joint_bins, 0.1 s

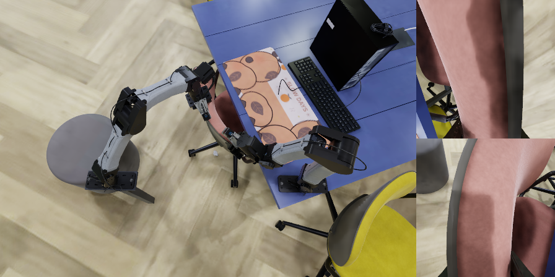R joints 66 93 23 28 19 0, 189 -104 15, 58 52 -63, 77 -60 21, 45. L joints -46 136 118 -60 5 112, 348 23 45, 9 -21 -97, -36 91 -23, 42. Camera -182 -13 978, 36 1 -93, 2 -100 0

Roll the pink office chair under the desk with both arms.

129 125 127 127 128 131 236 128 127 128 128 129 129 229
